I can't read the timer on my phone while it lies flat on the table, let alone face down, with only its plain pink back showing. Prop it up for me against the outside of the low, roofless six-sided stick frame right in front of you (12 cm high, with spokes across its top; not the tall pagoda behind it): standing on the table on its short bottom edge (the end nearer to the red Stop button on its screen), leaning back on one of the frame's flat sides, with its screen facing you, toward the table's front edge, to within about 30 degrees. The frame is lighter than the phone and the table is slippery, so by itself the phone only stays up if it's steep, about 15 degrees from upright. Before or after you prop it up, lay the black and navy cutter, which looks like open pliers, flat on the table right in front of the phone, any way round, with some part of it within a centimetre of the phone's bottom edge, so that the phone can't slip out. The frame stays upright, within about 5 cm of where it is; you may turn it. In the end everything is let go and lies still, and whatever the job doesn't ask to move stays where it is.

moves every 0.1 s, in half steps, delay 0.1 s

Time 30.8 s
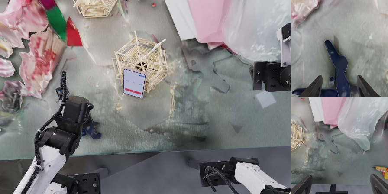C579 R585659301498587549600498508093 L444721283483587547594500535056

L501504494
L503502496
hold
hold
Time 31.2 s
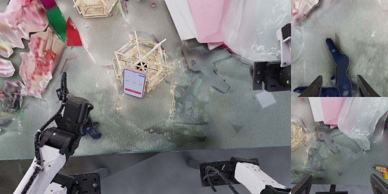C579 R585659301498587549600498508093 L444722282482587545594501535056

L504500501
L504500501
L504500501
hold
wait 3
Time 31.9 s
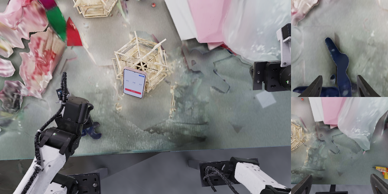C579 R585659301498587549600498508093 L444722281483588545594501534056

hold
L502506500
L502512500
L502530498
L506542503
L509550509506500499500
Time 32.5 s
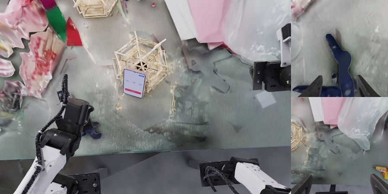C579 R585659301498587549600498508093 L444726279482589542594503534056

L509550518510500500500
L510536526514498498500
L509526530515498496500
L506516523512498498500
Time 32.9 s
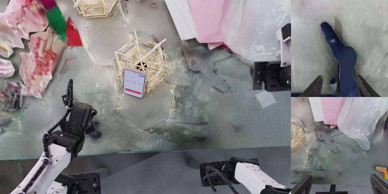C579 R585659301498587549600498508093 L444735278482589541594504533056

L505508521511498498500
L505500521511498498500
L505496521510498500500
L503494517508496499500
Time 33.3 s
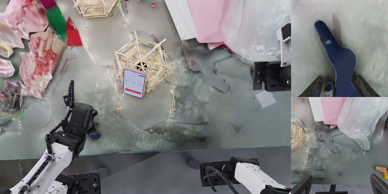C579 R585659301498587549600498508093 L444737279483589542594503533056

L504494515508496499500
L502494514508498499500
L504494515508498499500
L502496512506498499500
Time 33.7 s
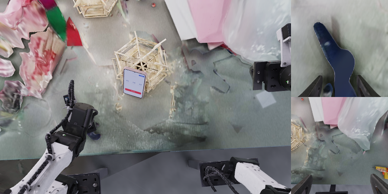C579 R585659301498587549600498508093 L445737279483588544595502533056

L501498508
L499498504
hold
hold
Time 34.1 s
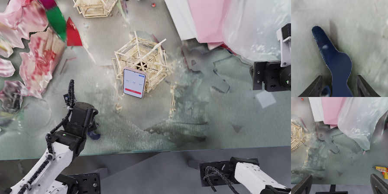C579 R585659301498587549600498508093 L445737281483588545594501533056

hold
hold
L498500500500500500460
L498500500500500500460
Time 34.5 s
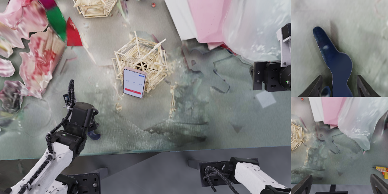C579 R585659301498587549600498508093 L445736281483587546594501534046

L500500500500500500464
L500502498500500500470
L500488500500500500470
L498474500500500500470
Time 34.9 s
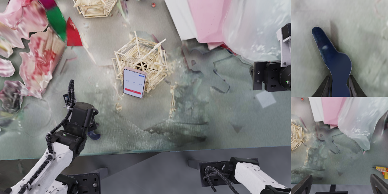C579 R585659301498587549600498508093 L445736281483587546594501534031

L509450497500504502490
L519426495500510500490
L558422493502528500490
L587436486502542500490
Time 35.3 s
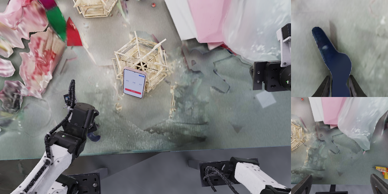C579 R585659301498587549600498508093 L447732280485587546595501530031

L616464468498558502490
L626478461495564503490
L633478466498568502490
L640476474500570500490
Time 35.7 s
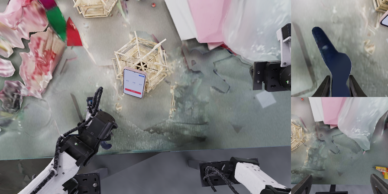C579 R585659301498587549600498508093 L465728275499587549600501500031

L630486484500564500490
L622490495501558496490
L593490513503540492490
L571488523506526491490
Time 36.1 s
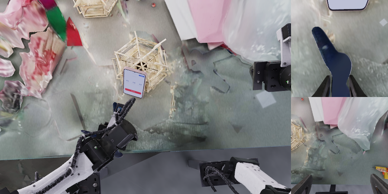C579 R585659301498587549600498508093 L481730270510589544595505470031

L551480524506516489490
L541476521506512489490
L536474518504510488490
L534474516504510490490
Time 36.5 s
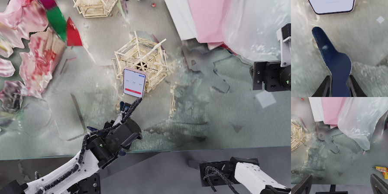C579 R585659301498587549600498508093 L485731271513589544593504464031

L530474515504508490490
L530474515504508490490
L524480512503506492490
L515488506501504496490
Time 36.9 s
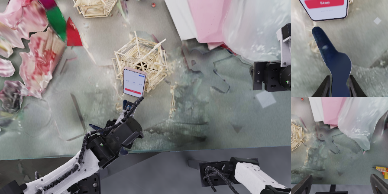C579 R585659301498587549600498508093 L488729272517588545592502462031

L506498503
L500500500
hold
hold
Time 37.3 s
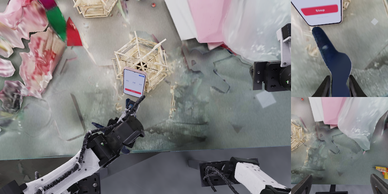C579 R585659301498587549600498508093 L490728273519588545592501460031

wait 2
L498506502
L499512504
L505526509
L508536515502502500490
L509538520
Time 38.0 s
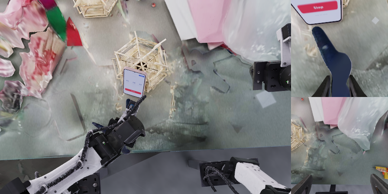C579 R585659301498587549600498508093 L490730273518588544591502460031

L507534521
L503530519
L500526514
L495520507
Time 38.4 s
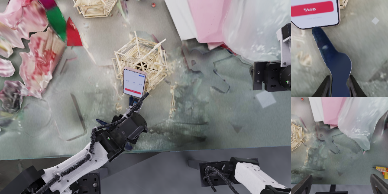C579 R585659301498587549600498508093 L492734276518588544591502459031

L493516503
L492514499
L488516496
L486516496
